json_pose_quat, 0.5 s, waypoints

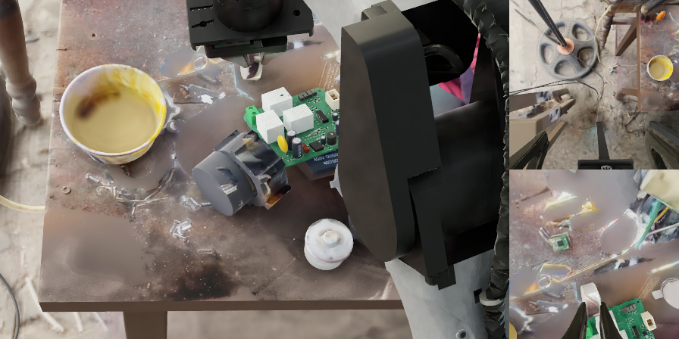R 445 -91 36, 8 -15 -99, 6 -99 15, 14. L 275 269 305, 46 -1 -89, 0 -100 1, 93. Camera 1 -12 712, 44 -10 -89, -4 -99 9
{"right": {"position": [0.445, -0.091, 0.036], "rotation": [0.074, 0.996, 0.034, 0.035], "gripper": 0.014}, "left": {"position": [0.275, 0.269, 0.305], "rotation": [0.003, 0.972, -0.002, 0.235], "gripper": 0.093}}

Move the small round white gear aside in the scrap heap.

{"right": {"position": [0.448, -0.091, 0.032], "rotation": [0.075, 0.995, 0.043, 0.042], "gripper": 0.027}}
